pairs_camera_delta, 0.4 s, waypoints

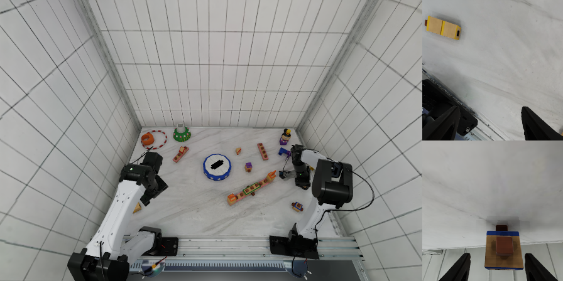R 507 233 921, 47 70 55, 35 -71 61, 56. L -241 228 729, -11 51 85, 69 -57 43, 62. Camera 893, 0 -65 -76

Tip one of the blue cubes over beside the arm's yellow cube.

R: position x=+5 y=+8 z=+13 rotation rx=+0.2 ry=-0.3 rz=-0.4 grip=-1 | L: position x=-1 y=+1 z=+0 rotation rx=+0.3 ry=+0.3 rz=+0.0 grip=+1
